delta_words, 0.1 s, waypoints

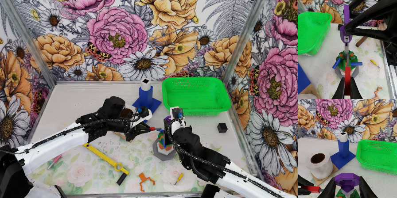R 86 597 397, -23 26 94, 97 0 24, 38. L -3 647 388, 85 51 15, 18 0 -98, 8. Camera 876, 0 76 65, 100 0 0

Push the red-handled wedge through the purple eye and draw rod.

R left 2 down 6 tipaway 0 close 38 L right 1 up 1 away 1 tipaway 0 close 8
